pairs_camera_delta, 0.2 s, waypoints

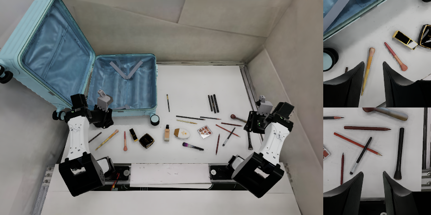R 446 103 900, -5 -3 100, 99 15 5, 34. L -272 71 915, 42 -4 90, 84 39 -38, 32. Camera 965, 0 -51 -86

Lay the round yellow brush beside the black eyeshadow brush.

R: position x=+31 y=+18 z=+22 rotation rx=-3.4 ry=+3.6 rz=-2.1 grip=-1 | L: position x=-11 y=+34 z=+16 rotation rx=+0.1 ry=-0.1 rz=+8.7 grip=+1
